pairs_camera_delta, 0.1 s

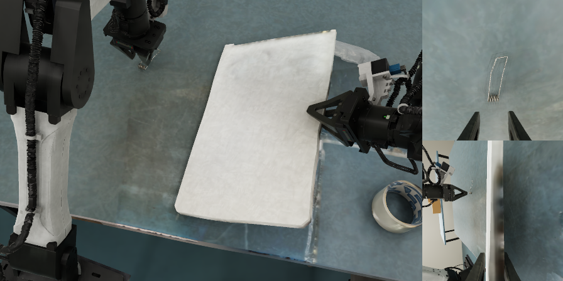R 181 -46 682, -69 -20 69, 55 48 69, 19. L -147 -174 825, -4 42 90, 92 37 -13, 32. Camera 719, 4 -43 -90

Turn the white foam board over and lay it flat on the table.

R: position x=+4 y=+28 z=+40 rotation rx=+0.6 ry=-0.5 rz=-2.3 grip=+12 | L: position x=+0 y=+0 z=+0 grip=-1
